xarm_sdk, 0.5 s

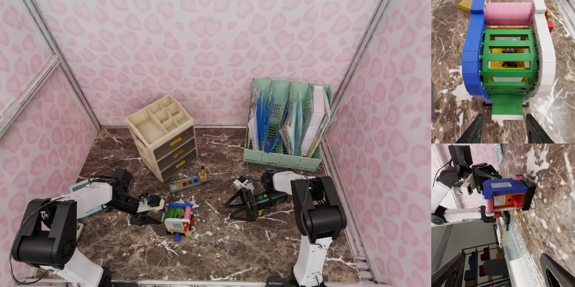R 242 -99 118, -24 95 -22, 0 -23 -97, 95. L 240 161 77, -6 -76 -65, -100 8 -1, 50. Camera -103 -57 912, 63 2 -77, 1 -100 -1
right.set_servo_cartesian([242.0, -98.6, 117.9, -102.6, 3.3, 13.6])
right.set_gripper_position(842)
left.set_servo_cartesian([239.7, 160.9, 77.5, -179.2, -49.7, -95.3])
left.set_gripper_position(440)

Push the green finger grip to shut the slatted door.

right.set_servo_cartesian([241.8, -98.7, 118.0, -102.6, 3.4, 13.6])
right.set_gripper_position(848)
left.set_servo_cartesian([236.9, 151.7, 66.9, -179.8, -49.8, -94.6])
left.set_gripper_position(445)
